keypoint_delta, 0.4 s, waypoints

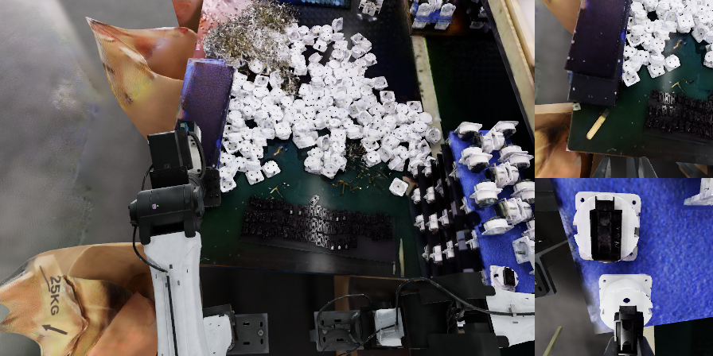R 476 675 42, 7 99 8, 99 -5 -14, 15. L -134 628 290, -1 83 55, 100 0 3, 22. Camera 982, 0 90 43, 100 0 0

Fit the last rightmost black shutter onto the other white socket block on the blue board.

R506513499490499501481503502 L500500500505500500496501499
